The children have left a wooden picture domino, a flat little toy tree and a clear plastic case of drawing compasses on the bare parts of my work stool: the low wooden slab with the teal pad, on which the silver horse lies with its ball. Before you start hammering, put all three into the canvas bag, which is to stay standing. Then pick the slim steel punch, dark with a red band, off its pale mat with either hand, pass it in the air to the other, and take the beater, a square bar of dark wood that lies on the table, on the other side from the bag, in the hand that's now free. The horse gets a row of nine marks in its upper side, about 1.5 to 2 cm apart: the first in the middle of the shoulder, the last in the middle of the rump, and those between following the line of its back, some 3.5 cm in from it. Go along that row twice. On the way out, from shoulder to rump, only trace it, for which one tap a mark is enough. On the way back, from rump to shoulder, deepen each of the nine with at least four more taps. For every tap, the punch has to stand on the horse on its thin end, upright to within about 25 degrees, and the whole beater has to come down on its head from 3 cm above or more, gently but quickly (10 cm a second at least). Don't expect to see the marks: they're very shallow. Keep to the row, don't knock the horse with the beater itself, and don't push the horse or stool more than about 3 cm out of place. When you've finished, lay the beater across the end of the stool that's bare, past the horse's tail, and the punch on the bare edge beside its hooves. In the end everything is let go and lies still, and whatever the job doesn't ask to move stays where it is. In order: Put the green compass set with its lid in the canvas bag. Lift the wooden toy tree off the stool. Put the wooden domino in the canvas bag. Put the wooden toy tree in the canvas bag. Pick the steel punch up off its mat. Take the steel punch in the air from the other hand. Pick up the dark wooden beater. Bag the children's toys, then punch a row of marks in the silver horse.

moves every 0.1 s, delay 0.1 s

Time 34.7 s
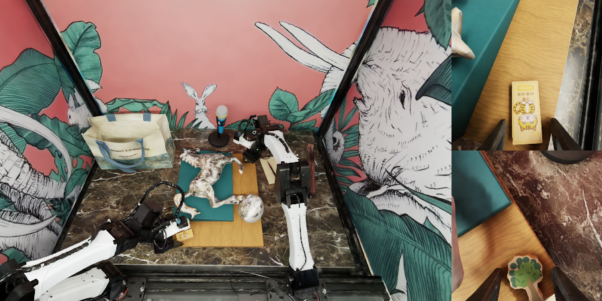C550 R524717413465591523555500584053 L458718320558580516529498404048

R499503498499500500460 L499500501500500500460
R501500498498500500465 L500500499499500500472
R501500498499500500467 L501500498499501500473
R501500498499500500467 L500500498499501500473
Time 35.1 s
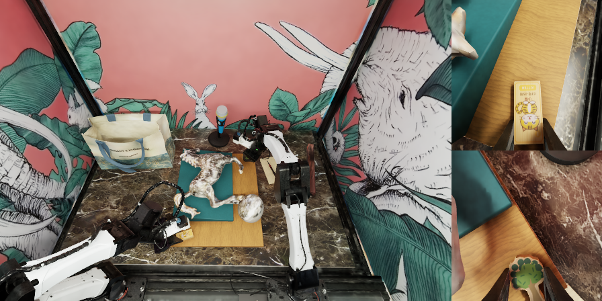C550 R523717413465591523555500584034 L458718320558580517529499404028

R501500499499500500467 L500500498499500500473
R501500498 L500500498
R501500498 L500500498
hold
hold
L500500498
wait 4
R502500502
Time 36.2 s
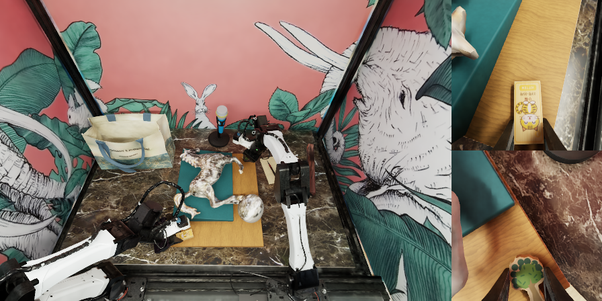C550 R523717413465591522554501584034 L458718320558580516530498405028

R501500503
R501500504
R501500504
R501500504 L500497499
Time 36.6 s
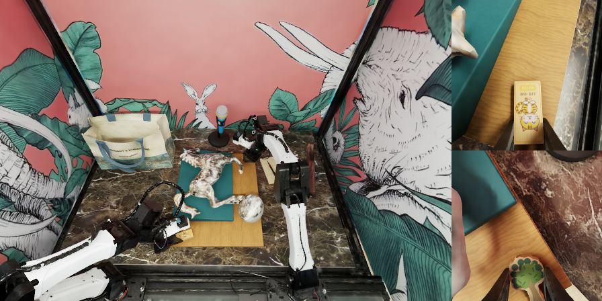C550 R523717412465591521554502584034 L458718320558580516530498405028

R501500503 L500493500
R501500502 L500480500
R501500502 L500468501
R501497502 L498455504501495496490
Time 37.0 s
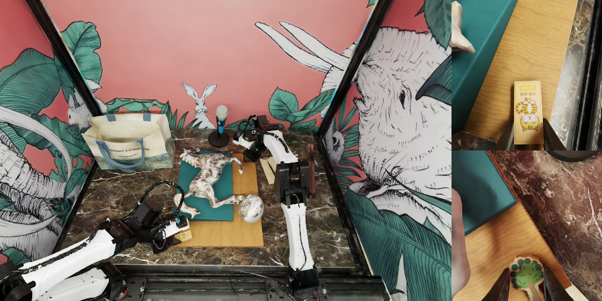C550 R523717412465591521554502584034 L457716319556582514530496405028

R501495502 L493451505500491494490
R501494502 L492462503499491494490
R500481501 L488465508496486493490
R501469500 L487463512494482492490
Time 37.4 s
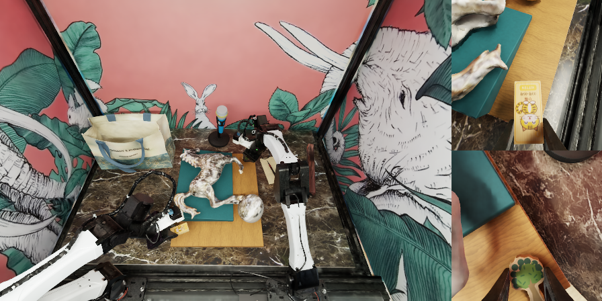C550 R523717413465591521554501584034 L455702320559579519536495407028

R496452498502499503490 L486458521494478490490
R492443493503497504490 L488455526495476488490
R485446487503494507490 L490463527495478488490
R480453484503492510490 L492470526495480489490
